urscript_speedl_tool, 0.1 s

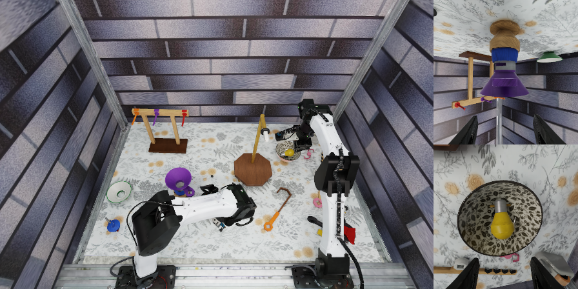R 361 784 628, 0 98 17, 1 -17 98, 58. L -77 733 357, -61 49 62, -71 0 -70, 60. Camera 893, 0 78 63, 100 0 0

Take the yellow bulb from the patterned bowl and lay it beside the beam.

speedl(in_tool([0.000, 0.000, 0.000, 0.00, 0.00, 0.00]), a=5) # right
rq_move(100) # right
speedl(in_tool([0.000, 0.000, 0.000, 0.00, 0.00, 0.00]), a=5) # left
rq_move(88) # left
